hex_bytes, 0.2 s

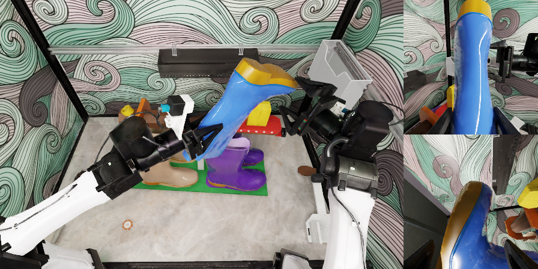R 217 379 441, -51 -5 86, -20 98 -7, 86. L 20 398 373, 87 -12 48, 48 -3 -88, 49. Camera 888, -1 77 64, 100 1 0

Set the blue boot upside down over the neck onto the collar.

82C7FD8038437EC7F51197F080580E7FE7F27FB980
